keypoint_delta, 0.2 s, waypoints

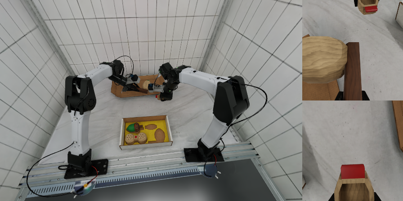R 74 547 506, -23 94 23, 15 -20 97, 35. L -88 532 568, 80 60 -2, -22 26 -94, 17. Camera 675, 0 75 66, 100 0 0

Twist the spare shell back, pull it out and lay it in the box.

R486506466506499488498511469 L500507499506490506500499478
